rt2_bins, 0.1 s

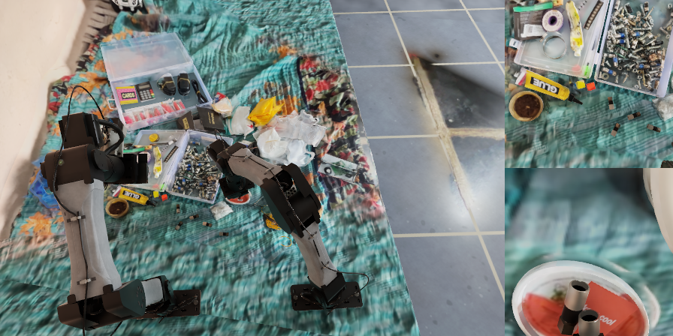R 333 15 18, 0 0 -100, 31 -95 0, 9. L 273 273 317, 46 1 -89, -1 -100 -1, 92. Camera -116 -29 975, 50 -1 -87, -5 -100 -2

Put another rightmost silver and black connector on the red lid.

0 127 128 131 128 127 128 189 128 128 128 128 128 128 0
